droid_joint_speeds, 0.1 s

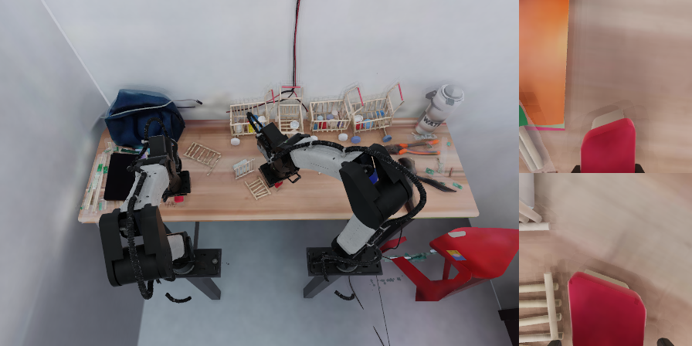R joints 37 93 54 -36 2 8, 259 -37 37, 22 13 -97, 49 -87 0, 53. L joints 9 68 34 -42 1 2, 216 262 38, 25 3 -97, 12 -99 0, 26. Camera -193 18 894, 48 -1 -88, -1 -100 0

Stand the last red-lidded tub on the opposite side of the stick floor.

[-0.03, -0.28, -0.08, 0.01, -0.03, -0.04, 0.42, -0.06, -0.39, -0.10, -0.01, -0.02, -0.05, 0.83]
